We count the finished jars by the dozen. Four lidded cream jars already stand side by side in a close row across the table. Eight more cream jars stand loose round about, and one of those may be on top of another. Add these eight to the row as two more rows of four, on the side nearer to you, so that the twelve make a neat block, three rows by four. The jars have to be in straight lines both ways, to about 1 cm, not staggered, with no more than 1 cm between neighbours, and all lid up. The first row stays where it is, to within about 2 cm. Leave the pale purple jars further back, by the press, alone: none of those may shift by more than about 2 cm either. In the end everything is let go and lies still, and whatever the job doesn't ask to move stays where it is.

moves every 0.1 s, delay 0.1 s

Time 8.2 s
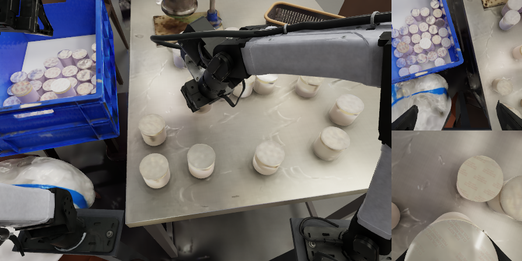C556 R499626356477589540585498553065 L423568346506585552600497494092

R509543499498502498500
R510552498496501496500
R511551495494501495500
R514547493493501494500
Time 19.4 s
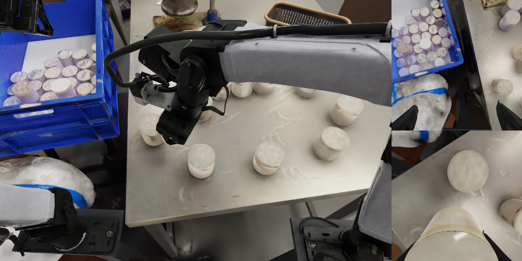C556 R486617328470595513539500592065 L423568346506585552600497494092

R536512520498504497500
R535512520497504497500
R535512520497504496500
R535513519497504496500
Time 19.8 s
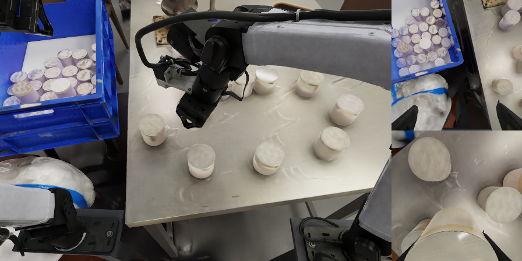C556 R496617338471595515546500589065 L423568346506585552600497494092

R534513519497504496500
R534512518497504497500
R534512518497504497500
R533512519497504497500
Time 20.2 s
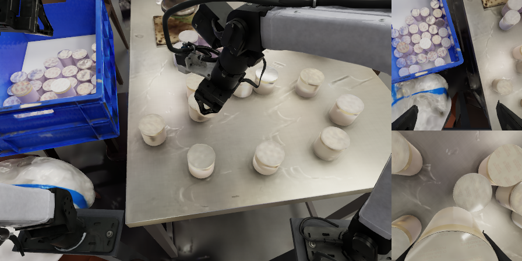C556 R506617348474595517553499585065 L423568346506585552600497494092

R532512519496504497500
R529522517495503497500
R526532517494502496500
R516533511494500497500
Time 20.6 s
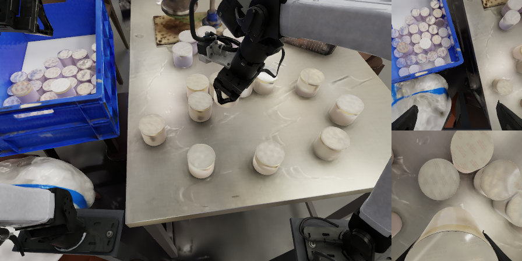C556 R517618355477596518560500580065 L423568346506585552600497494092

R508546504494499496500
R501553499494498497500
R502554492492498496500
R504562488490498495500
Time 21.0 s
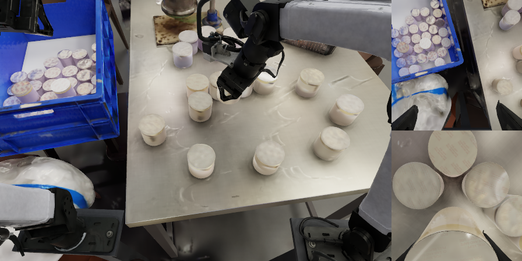C556 R518623361476595520560498580065 L423568346506585552600497494092

R502563489491498496500
R502556488492498496500
R504549485491498495500
R501535490493498496500
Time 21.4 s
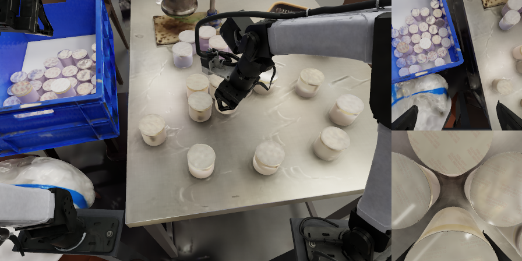C556 R518634361477596518560499580065 L423568346506585552600497494092

R496526497496499498500
R495518499497499499500
R494511501498499499500
R495510500
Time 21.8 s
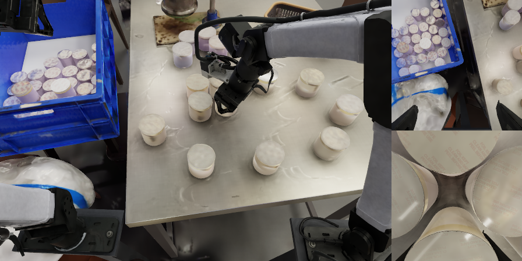C556 R517636362477596518560500580065 L423568346506585552600497494092

R497513499497499499500
R499517495496499498500
R499518495496499498500
R499518495496499498500
R499518495496499498500
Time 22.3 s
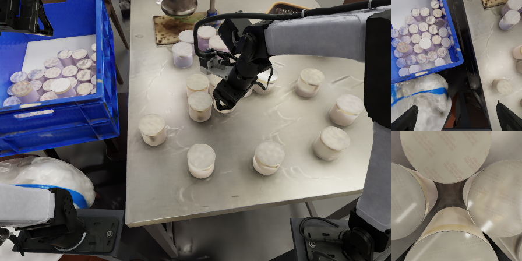C556 R517635363476595519560499580065 L423568346506585552600497494092

R499516495496499498500
R499510496497499499500
R498505497
R498501498
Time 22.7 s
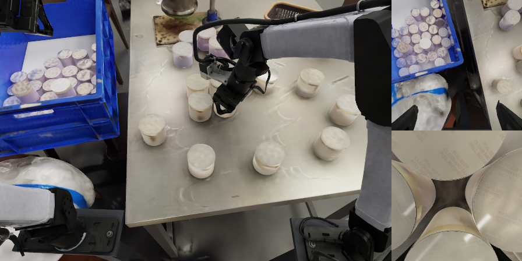C556 R517639362478596516560501580065 L423568346506585552600497494092

R498501498500499500527
R499501499500500500527
R499501499500500500515
hold
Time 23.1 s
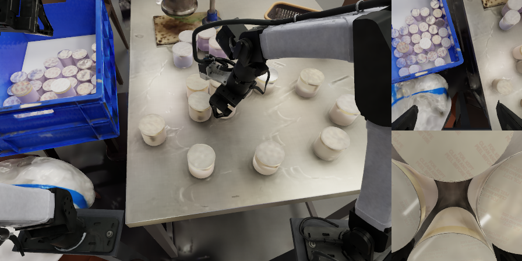C556 R516639362478596516560501580091 L423568346506585552600497494092

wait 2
R501484501501500500500
R501466503503500501500
R502452503504500502500
R502442503506500503500
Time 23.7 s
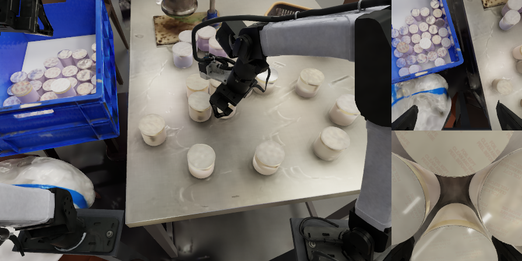C556 R517636361479597513560502580091 L423568346506585552600497494092

R507441503504500502500
R512444504503500501500
R510461505503500501500
R507475505504500502500
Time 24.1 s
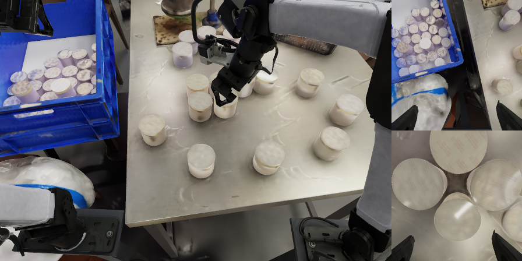C556 R517623360479597512559502581091 L423568346506585552600497494092

R507483504503501502500
R507485503503501501500
R508485503503501501500
R507485504503501501500
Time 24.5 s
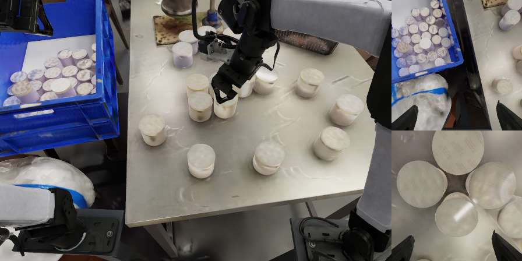C556 R518621360479597513558502581091 L423568346506585552600497494092

R506486504503501501500
R503490503
R502495501
hold
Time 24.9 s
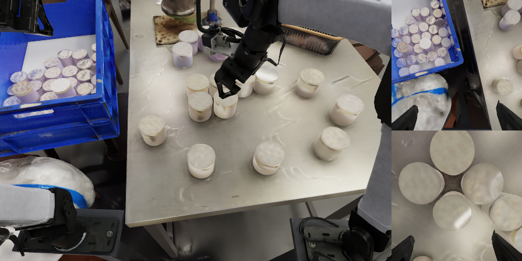C556 R519618361478596515559501581091 L423568346506585552600497494092

hold
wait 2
R507501502500503500500
R525501507500510500500
R551503512500521500500
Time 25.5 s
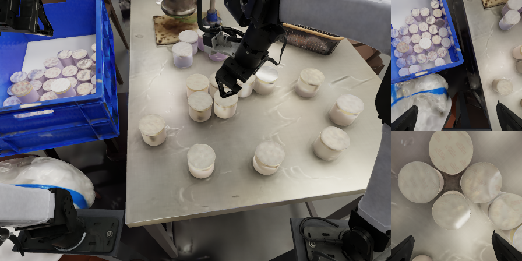C556 R520617362478596516560501580091 L423568346506585552600497494092

R578506512500532500500
R600512505499542500500
R611517494498548499500
R614520482498551499500
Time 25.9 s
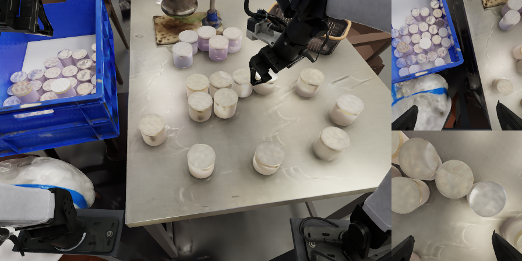C556 R546616368482595526583500556091 L423568346506585552600497494092

R609522471498552500500
R598523462498550500500
R581523458498545500500
R560522461498536500500
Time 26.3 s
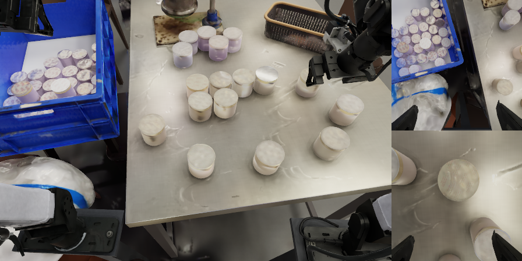C556 R583619362498594534600500504091 L423568346506585552600497494092

R538519470497525500500
R518516481497515500500
R506515489497508500500
R501514491497505500500
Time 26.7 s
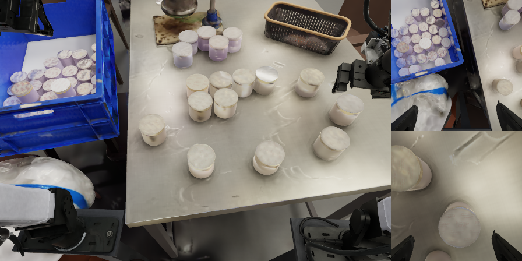C556 R596620356507594535598500480091 L423568346506585552600497494092

R501514491496504500500
R501514491496503500500
R501513491496503500500
R501511493497502500500
